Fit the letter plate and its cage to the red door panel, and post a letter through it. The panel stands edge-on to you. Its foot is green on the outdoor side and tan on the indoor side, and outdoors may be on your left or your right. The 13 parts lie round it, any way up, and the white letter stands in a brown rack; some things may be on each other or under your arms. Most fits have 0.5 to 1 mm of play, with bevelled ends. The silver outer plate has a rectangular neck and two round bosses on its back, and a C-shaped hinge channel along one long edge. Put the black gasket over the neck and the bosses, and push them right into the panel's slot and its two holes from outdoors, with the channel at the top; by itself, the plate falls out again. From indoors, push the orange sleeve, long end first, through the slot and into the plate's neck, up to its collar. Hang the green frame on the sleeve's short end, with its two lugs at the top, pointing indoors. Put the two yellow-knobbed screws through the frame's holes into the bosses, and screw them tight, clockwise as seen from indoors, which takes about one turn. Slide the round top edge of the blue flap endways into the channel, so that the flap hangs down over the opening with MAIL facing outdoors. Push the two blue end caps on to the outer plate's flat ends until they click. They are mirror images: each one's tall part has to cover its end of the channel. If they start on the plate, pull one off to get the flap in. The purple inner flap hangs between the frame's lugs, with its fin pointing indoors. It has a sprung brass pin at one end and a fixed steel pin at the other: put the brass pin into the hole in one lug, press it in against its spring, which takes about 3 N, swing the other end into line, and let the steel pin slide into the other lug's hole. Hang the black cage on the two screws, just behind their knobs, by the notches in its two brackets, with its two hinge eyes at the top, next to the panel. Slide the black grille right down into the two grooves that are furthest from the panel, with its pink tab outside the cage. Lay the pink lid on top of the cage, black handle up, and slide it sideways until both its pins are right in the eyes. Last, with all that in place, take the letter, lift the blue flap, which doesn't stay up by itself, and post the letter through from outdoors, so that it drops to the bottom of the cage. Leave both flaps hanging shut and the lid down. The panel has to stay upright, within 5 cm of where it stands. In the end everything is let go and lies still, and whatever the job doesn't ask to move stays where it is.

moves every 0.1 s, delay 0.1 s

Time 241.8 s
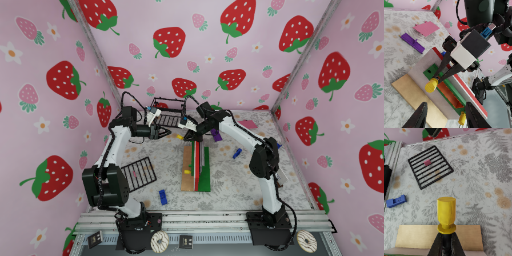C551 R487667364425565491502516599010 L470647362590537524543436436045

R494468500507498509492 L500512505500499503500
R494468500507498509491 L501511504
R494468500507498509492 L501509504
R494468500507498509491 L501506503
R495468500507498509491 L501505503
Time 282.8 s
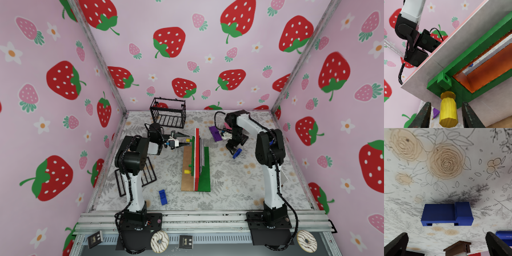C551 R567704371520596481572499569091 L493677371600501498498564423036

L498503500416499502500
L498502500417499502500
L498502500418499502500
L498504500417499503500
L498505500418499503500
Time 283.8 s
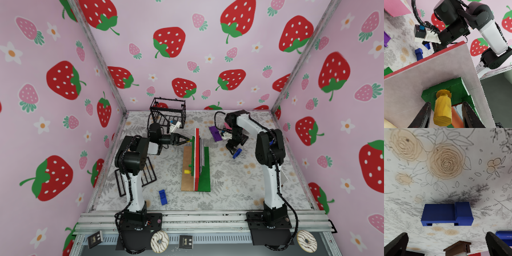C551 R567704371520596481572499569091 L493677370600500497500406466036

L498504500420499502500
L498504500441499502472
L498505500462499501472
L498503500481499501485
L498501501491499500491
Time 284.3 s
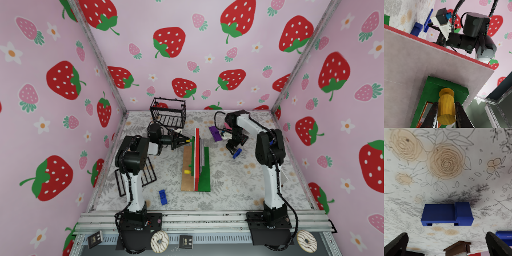C551 R567704371520596481572499569091 L493678370600500497501408539019

L498501501495499500491
L498501501496499500491
L500501501
L502501501
L502501501523499499490
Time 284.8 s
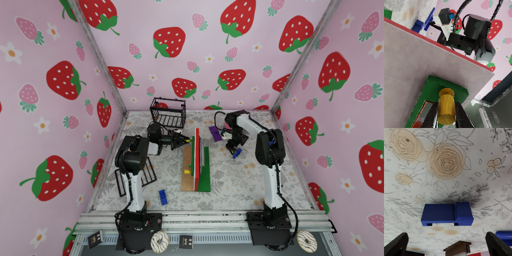C551 R567704371520596481572499569091 L493678370600500497501410543019

L501501501548500499490
L501501501569500498490
L501500501580500498490
L501500500587500497490
L500500500500500500490
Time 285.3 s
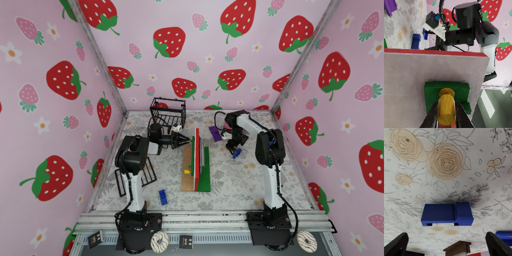C551 R567704371520596481572499569091 L493678370600501497501400496019

L500500500500500500490
L500500500493500500490
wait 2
L500500500504500500490
L500500500509500500490
L500500500514500500490
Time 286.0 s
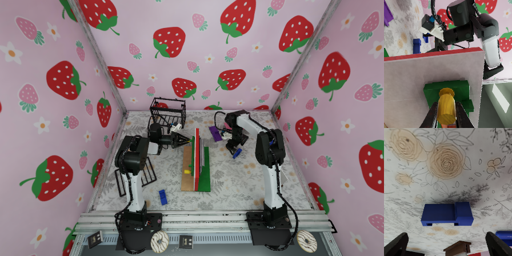C551 R567704371520596481572499569091 L493678370600501497500401487019

L500500500519500499490
L500500500500500500490
L500500500500500500490
hold
hold
R501505499 L500502500499500500532
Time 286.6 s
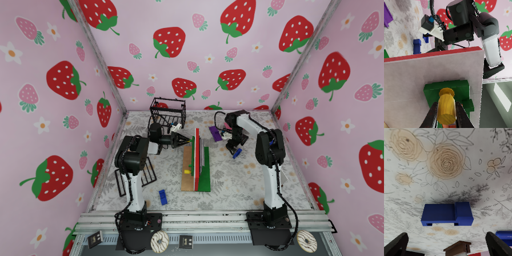C551 R567704371520596481572499569091 L493678370600501497500401485019

R502510498 L500503499499500500532
R503515497 L500503499499500500523
R502517498 L500503499
R502516500 L499504499495500501500
R503516502 L498504499492499501500
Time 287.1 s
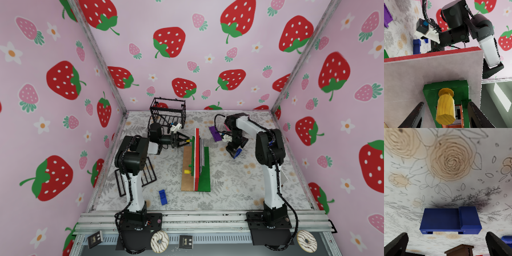C551 R568709368520596478572500569091 L493678370600501497500401485050

R503515502 L495505499486498502500
R503515502 L492503499482496502500
R503510503 L488503500478494503500
R503505505 L487502499476493503500
R502502506 L487504498477493504500
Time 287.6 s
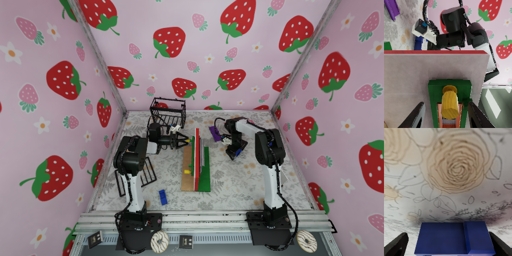C551 R568714367520596479572500569091 L491679370600502499502400500050

R502501504 L488507497478493504500
R502501503 L489509497479493503500
R503500503 L491508497484495503500
R503500502 L491508496486495502500
R503500502 L491507496486495503500
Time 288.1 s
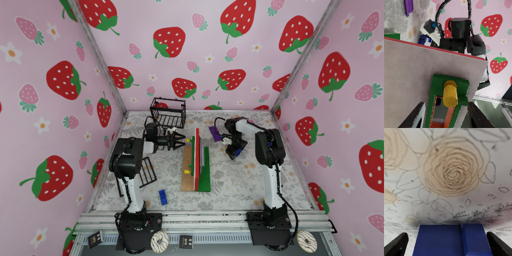C551 R568714368520596480572500569091 L488680370600505505504402521050

R503500502 L493504497490495502500
R503500502 L495503496492497502500
R503500502 L497504496495498501500
R503500502 L498504496495498501500
R502500502 L498503497497498501500
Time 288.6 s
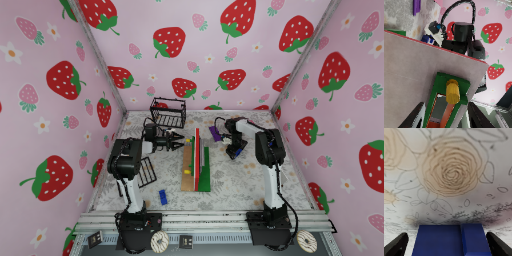C551 R568714368520596480572500569091 L486680370599507507505404528050

L498503496497499501500
L498502496
L498502496
L498501497
L498501497
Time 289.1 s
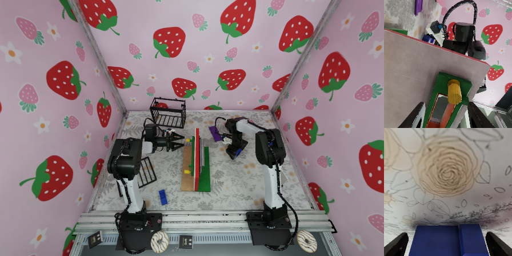C551 R569715369519596480572500569091 L486681370599507507505405530050

L498501497
L498500497
L498500497
L498501498
L498500497
L498500498
L498500498
L498500498
L498500498
L498500498
L498500498
L498500498
L498500498
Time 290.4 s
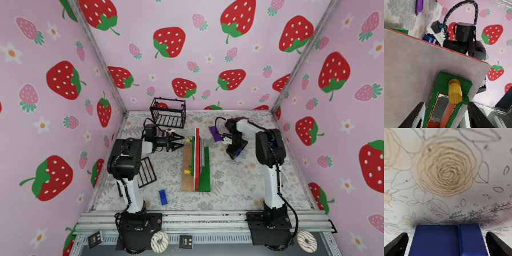C551 R569714369520596481572499569091 L486681370599508507505405531050

L499502498
L500502498
L500503498
R500500499499500500460 L497504499498497502500
R500500499499500500460 L494504500497496503500
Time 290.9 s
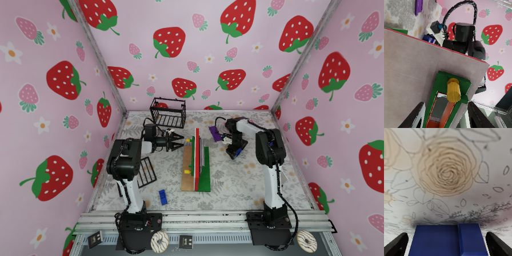C551 R569714369520596481572499569082 L486680370599508508505405530050

R500491499499500500460 L487507498495492507500
R500482499499500500460 L483509496493490511500
R494476499499498506460 L480513487491489516500
R489471500500497511460 L480518479489490519500
R483474500500495518490 L482523469487493522520
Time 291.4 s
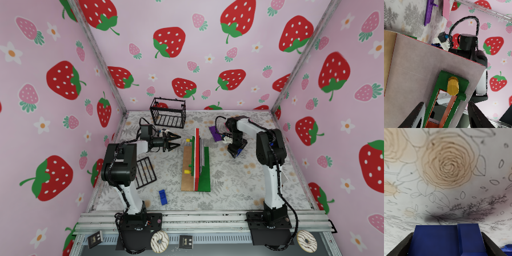C551 R568711369519596481571500570072 L480680370596519518512407534050

R478479499499494523490 L484527461484495523520
R475484499499492525490 L486529452483497524511
R473488499500491527490 L487529447482499525500
R478491499500493521490 L490524459486500518500
R478493500502493521490 L493523458486502518500
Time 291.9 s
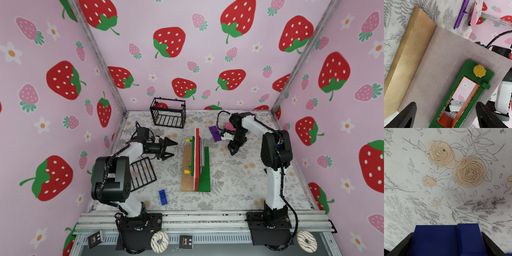C551 R562704368498598483563515576072 L474683357586546521533417545070

R477494502503493522490 L494524454485503519500
R479496502502494519490 L496521459487503516500
R478495505504494521490 L496519456488504517500
R476495506505493523490 L495521453487505518500
R480495505505494520490 L495520459487504516500
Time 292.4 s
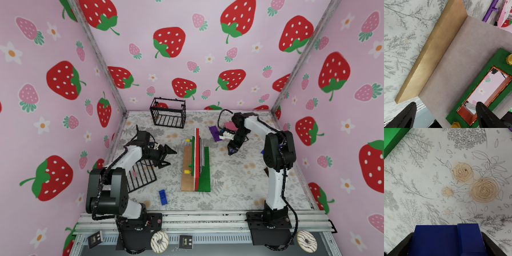C551 R557703368478596484552526582072 L472687343574566513551431552070

R478494506506493521490 L494519456487505517500
R477494507508492523490 L492521454487505520500
R479494506507494520490 L494519459489504516500
R479494507508493522490 L491519457489504519500
R477494509510493524490 L488520456489504521500
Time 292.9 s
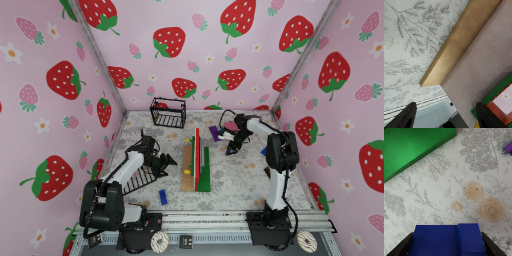C551 R552702368463592486541529587072 L472690331562578505565445552070

R476495508511491526490 L485521451489504525500
R475495508513491528490 L484521449489504527500
R475495509514490528490 L480521453491502529500
R476494509516490529490 L477521457493501530500
R477493510517490529490 L474519462497501530500
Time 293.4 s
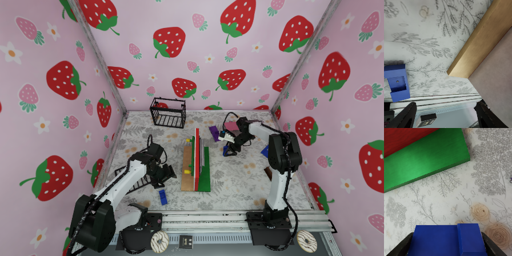C551 R547704368444582490525528593072 L470694316540592497582466545070

R478494508518490529490 L472517466500500530500
R480494507519491529490 L472514472504500529500
R481494505520491529490 L473513477507499529500
R483493504520491528490 L475514483509498526500
R484492504521491527490 L476515489511497524500
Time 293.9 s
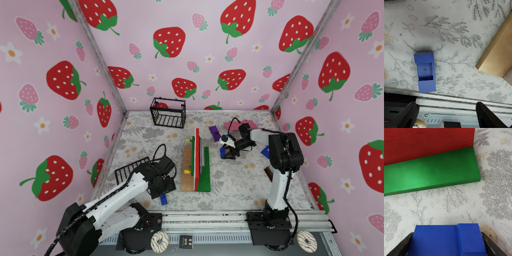C551 R543708366425566495509518598072 L466697305513599502593487535070

R487495505517493523490 L478520496508495518500
R489500505513495518490 L481521500505494513500
R491502506509496515490 L484521503503494509500
R493504504505498512490 L490516504502495507500
R495508502502498510490 L492511503501496506500
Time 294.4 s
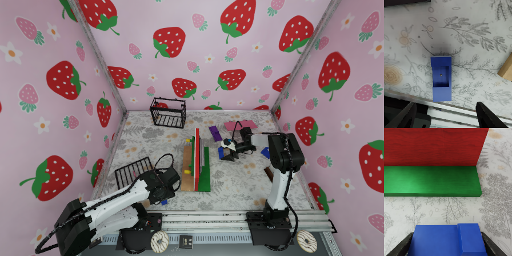C551 R541708366416554500500501600072 L462703302500599510594497534070

R496510500499499508490 L492507502500497505500
R496511501498499508490 L491506500500497505500
R496509500498499508490 L490506499500497506500
R496510499498499508490 L491506498499498506500
R496510499498500507490 L491506498499498506500
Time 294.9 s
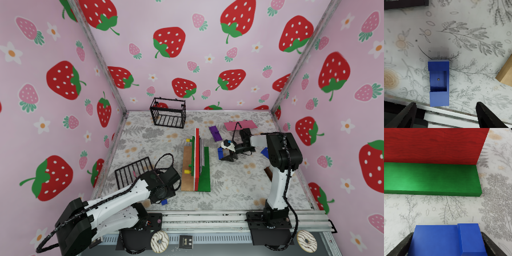C551 R540711367415552500499498600072 L462703304500599512594496535070

R496510499497500507490 L491506498499498506500
R497508499497500507490 L491506497499498506500
R496506499496500507490 L491506497499498506500
R496504499496500507490 L491506498499498506500
R497504499496500507490 L490506498499498506500
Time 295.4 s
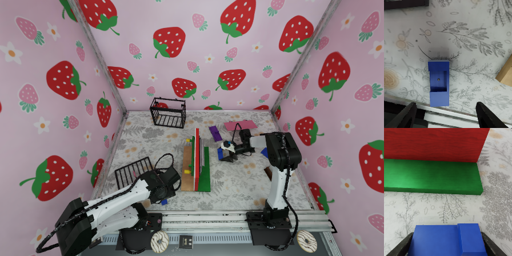C551 R540712367415552501499497600072 L462703304500599512594496535070

R497504498496500507490 L491506498499498506500
R497504498496500507490 L491506497499498506500
R497504498496500507490 L491506497499498506500
R496504498496500507490 L491506497499498506500
R496504498496500507490 L490506498499498506500
R497503498496500506490 L490506498499498506500
R497500499497500506490 L492506498499498505500
R497500499497500505490 L493505498499499505500
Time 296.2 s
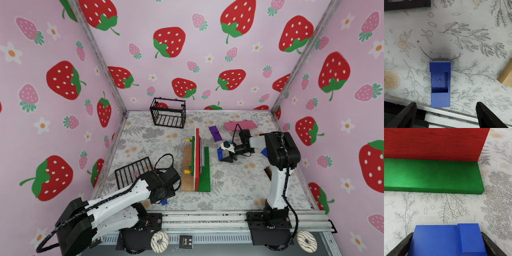C551 R540713367414551500499498600072 L462704304499599512593497536070

R497500499497500505490 L493505498499499505500
R497500499497500505490 L493505498499499504500
R497500499497500505490 L493505498499499504500
R497500499497500505490 L494504498499499504500
R497500499497500505490 L494504498499499504500
R498500499497500504490 L494504498499499504500
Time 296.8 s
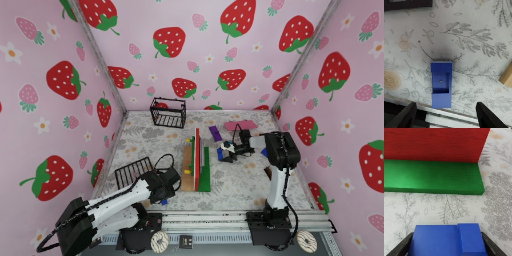C551 R540713367413549500499499600072 L462704304498599512593497536070

R499499500498500503490 L494504498499499504500
R499498502 L494504498499499504500
R499498502 L494504498499499504500
R499499502 L495503498499499503500
R500499502 L496502498
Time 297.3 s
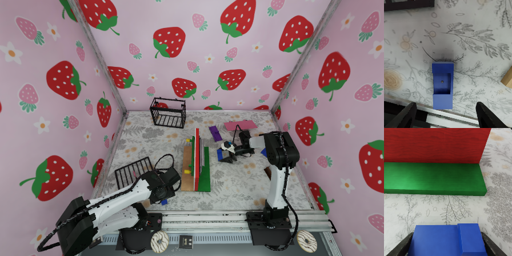C551 R540714366412547499499501600072 L461705303497599511593499536070

R500499502 L497501499
R500499502 L497501499
R500499503500500500521 L498501499
R500499503501500500521 L498501499
R500499503501500500519 L498501499
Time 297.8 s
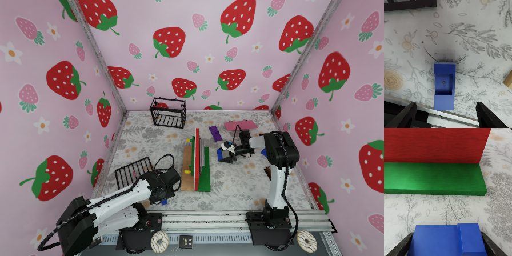C551 R540714366412547499499501600082 L461705303496599511593499536070

R500499503 L498501499
R500497503501500497500 L498501499
R501495502501500494500 L498500499
R501492502501500489500 L498500499
R501490503501500485500
R502488503502501480500
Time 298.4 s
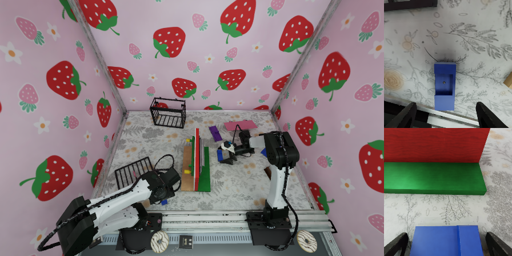C551 R540714366413549498499502600091 L461705303496599511593500536070

R502488503503500477500
R504491502503501474500
R507495502502501471500
R509498501501502470500
R510497501502502469500
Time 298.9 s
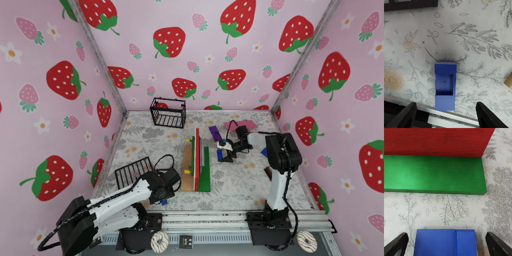C551 R539711366426567498498501600091 L461705303496599511593500536070

R511497501502502468500
R513495501502502468500
R513494502503502468500
R515493502503502468500
R515492501503502469500
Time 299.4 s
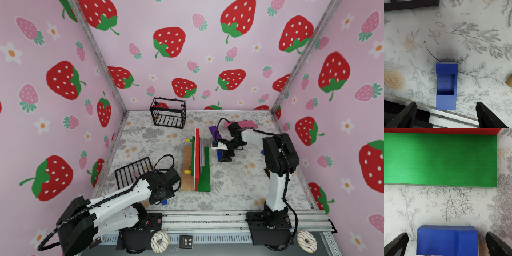C551 R539712366451587497498502600091 L460705303495599511593500536070

R516492502504502470500
R516494501503502474500
R517496500502502478500
R515497501502502483500
R513499501502501487500
